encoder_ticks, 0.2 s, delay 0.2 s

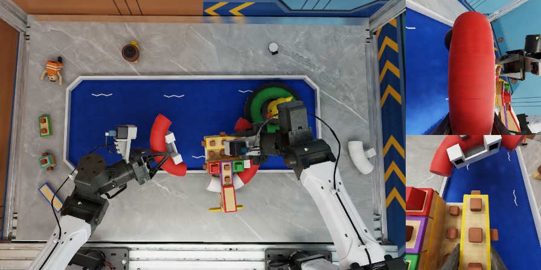R joints 13 104 73 -38 -49 -77, 353 -94 129, 7 79 -61, 98 6 20, 31. L joints -16 83 33 21 43 -42, 320 95 139, 44 -83 -34, -28 -49 83, 40. Camera 301 -10 860, 10 -1 -100, 1 -100 1
2197,3230,2877,1612,1495,1175,31,1863,2988,2423,2289,2537,1572,40

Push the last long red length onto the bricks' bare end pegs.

2197,3219,2891,1586,1411,1160,0,1816,3067,2490,2315,2723,1426,0
